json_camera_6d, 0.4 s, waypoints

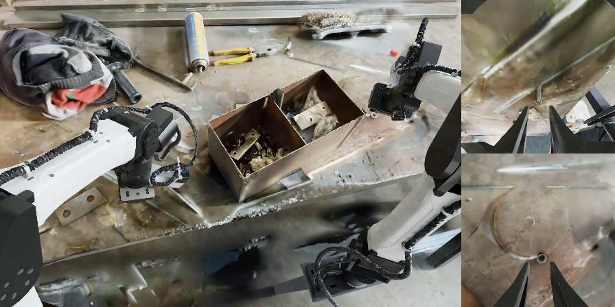R 409 -129 815, 11 3 99, 95 29 -11, 31. L -222 91 682, -30 51 81, 26 86 -44, 31. Camera 700, 4 -45 -89
{"right": {"position": [0.409, -0.129, 0.815], "rotation": [0.290, -0.957, -0.007, 0.951, 0.289, -0.111], "gripper": 0.031}, "left": {"position": [-0.222, 0.091, 0.682], "rotation": [0.918, -0.077, 0.389, 0.259, 0.859, -0.442], "gripper": 0.031}}

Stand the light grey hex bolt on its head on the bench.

{"right": {"position": [0.409, -0.129, 0.815], "rotation": [0.290, -0.957, -0.007, 0.951, 0.289, -0.110], "gripper": 0.031}, "left": {"position": [-0.220, 0.106, 0.711], "rotation": [0.922, -0.066, 0.382, 0.245, 0.862, -0.444], "gripper": 0.031}}
